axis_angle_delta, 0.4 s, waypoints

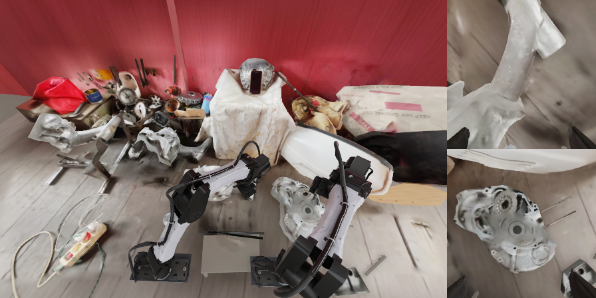R 227 -399 312, 40 -23 -89, -50 -86 0, 91. L 335 -76 183, 29 14 -95, -77 -55 -31, 91. Camera -124 -36 943, 68 5 -74, 4 -100 -3

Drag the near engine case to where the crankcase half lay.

right position: 0.0 0.0 0.0; rotation: 0.78 0.59 -0.22 0.1; gripper: 9.1
left position: -6.6 7.6 9.1; rotation: -0.48 -0.23 0.84 29.3; gripper: 9.1
